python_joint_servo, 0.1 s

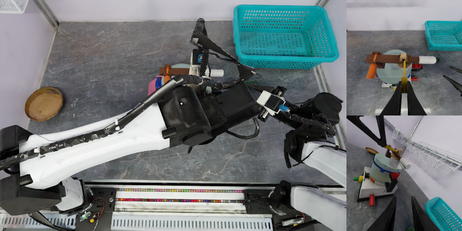R joints -6 73 15 56 -62 -33, 293 -188 183, 56 83 -1, 71 -48 52, 29. L joints -70 104 100 -61 -47 -58, 260 -41 242, 78 -2 -63, -2 -100 0, 11. Camera 5 -2 693, 38 3 -92, 1 -100 -3
right.servo_j([-0.102, 1.282, 0.263, 0.982, -1.087, -0.581])
right.gripper.move(0.029)
left.servo_j([-1.218, 1.808, 1.752, -1.072, -0.828, -1.005])
left.gripper.move(0.011)

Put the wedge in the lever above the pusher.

right.gripper.move(0.028)
left.servo_j([-1.220, 1.795, 1.733, -1.068, -0.830, -1.003])
left.gripper.move(0.000)
